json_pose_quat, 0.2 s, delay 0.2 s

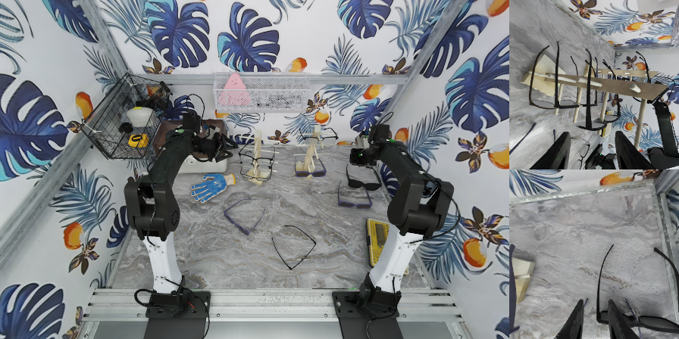R 532 -397 130, 53 -4 -85, -12 -99 -3, 26. L 495 145 233, 31 -80 -51, 8 -51 86, 47. Camera -53 61 794, 62 0 -78, 0 -100 0
{"right": {"position": [0.532, -0.397, 0.130], "rotation": [0.000, 0.960, -0.064, 0.274], "gripper": 0.026}, "left": {"position": [0.495, 0.145, 0.233], "rotation": [0.481, 0.862, 0.113, 0.115], "gripper": 0.047}}

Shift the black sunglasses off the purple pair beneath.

{"right": {"position": [0.525, -0.398, 0.094], "rotation": [-0.005, 0.968, -0.070, 0.240], "gripper": 0.027}, "left": {"position": [0.494, 0.145, 0.233]}}
